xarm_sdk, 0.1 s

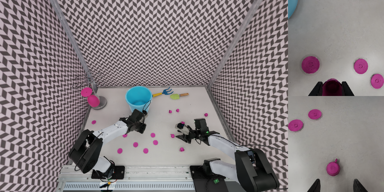R 227 -163 59, 30 68 -67, 92 -40 0, 44. L 274 90 79, 33 -38 -86, -53 -83 17, 25. Camera -102 65 887, 64 2 -77, 0 -100 -2
right.set_servo_cartesian([226.7, -162.6, 59.0, 179.6, -47.7, 66.6])
right.set_gripper_position(405)
left.set_servo_cartesian([273.5, 89.6, 79.1, 169.1, -28.3, -27.0])
left.set_gripper_position(233)

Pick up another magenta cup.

right.set_servo_cartesian([221.3, -162.6, 57.1, 181.0, -47.2, 65.9])
right.set_gripper_position(416)
left.set_servo_cartesian([275.7, 111.8, 69.1, 175.8, -30.7, -28.9])
left.set_gripper_position(172)
